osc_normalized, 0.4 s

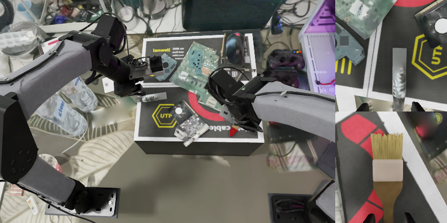R 255 -148 15, 26 -19 -95, -50 -86 3, 32. L 327 149 77, 8 -38 -92, -99 -16 -3, 48. Camera 1 -4 701, 36 11 -93, 4 -99 -10

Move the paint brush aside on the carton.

[0.003, 0.000, 0.191, 0.011, -0.013, 0.002, 0.27, -0.040, -0.075, -0.218, 0.017, 0.044, -0.028, -0.02]
